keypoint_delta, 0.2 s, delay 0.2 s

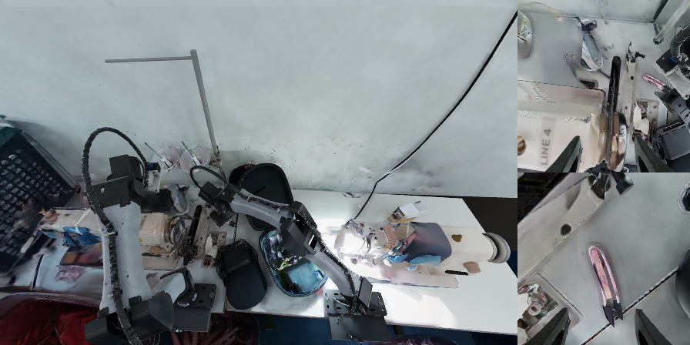R -153 773 419, -18 95 25, 70 -5 71, 59. L -314 558 351, -4 89 46, 100 0 8, 49. Camera 830, -1 76 65, 100 1 0

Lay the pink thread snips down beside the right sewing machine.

R499528523492494485472502490 L500500500505500500496500499
